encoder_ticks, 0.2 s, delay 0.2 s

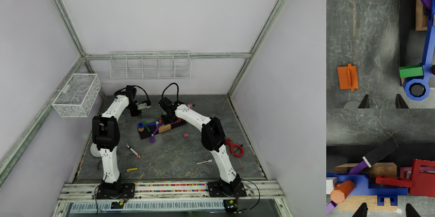R joints 40 132 117 -59 6 18, 413 8 84, 27 10 -96, 35 -94 0, 47. L joints -8 119 105 -60 12 64, 456 211 126, 24 -24 -94, -93 -32 -15, 33. Camera -114 58 871, 64 -2 -77, -2 -100 1
2498,3552,3383,1379,2112,2252,47,1962,3401,3242,1370,2181,2774,33

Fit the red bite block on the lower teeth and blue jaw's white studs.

2494,3565,3368,1392,2102,2244,48,1962,3401,3242,1370,2181,2774,32
